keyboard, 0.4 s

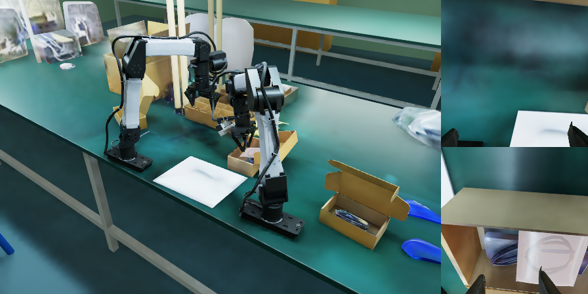R 94 702 1078, 13 97 -19, 48 11 87, 43. L -73 609 1237, 1 100 4, 87 1 -49, 91. Camera 785, 0 55 84, 100 0 0

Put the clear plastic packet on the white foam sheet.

R> w1 x6
